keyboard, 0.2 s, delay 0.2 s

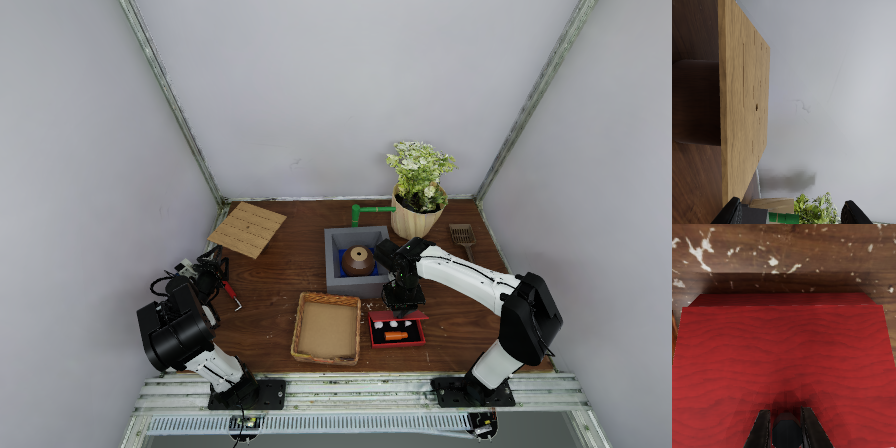R 178 760 309, 2 98 -18, 100 -1 6, 21. L -369 713 479, 17 5 98, -1 -100 5, 61. Camera 873, -1 76 65, 100 1 0

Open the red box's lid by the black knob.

R> z19
